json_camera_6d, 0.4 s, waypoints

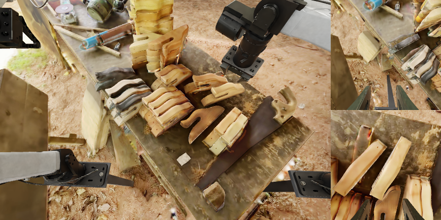R 235 -119 524, 10 31 94, 78 56 -27, 48. L -347 -168 382, 2 -1 100, 100 1 -2, 38. Camera 556, -2 -48 -88
{"right": {"position": [0.235, -0.119, 0.524], "rotation": [0.612, -0.767, 0.192, 0.785, 0.559, -0.269], "gripper": 0.048}, "left": {"position": [-0.347, -0.168, 0.382], "rotation": [0.006, -1.000, -0.009, 1.000, 0.006, -0.017], "gripper": 0.038}}

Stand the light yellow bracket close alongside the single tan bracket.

{"right": {"position": [0.242, -0.125, 0.526], "rotation": [-0.102, -0.926, 0.365, 0.994, -0.108, 0.005], "gripper": 0.066}, "left": {"position": [-0.347, -0.168, 0.382], "rotation": [0.008, -1.000, -0.009, 1.000, 0.008, -0.017], "gripper": 0.037}}
